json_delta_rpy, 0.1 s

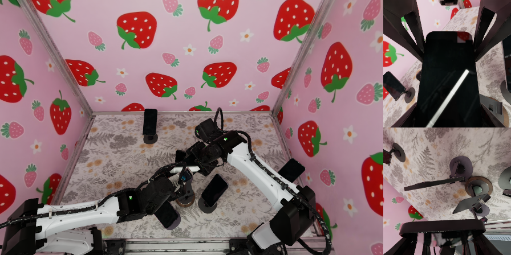R 265 -69 229, 19 45 -87, -65 -61 -45, 72. L 222 -8 210, 77 -45 -46, -64 -59 -50, 71. Camera -120 -61 917, 64 0 -77, -1 -100 -1

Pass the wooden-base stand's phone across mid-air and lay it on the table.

{"right": {"grip": 1.00}, "left": {"position": {"x": 0.1, "y": -0.2, "z": -0.4}, "rotation": {"roll": 0.0, "pitch": 0.1, "yaw": -0.2}, "grip": 0.31}}
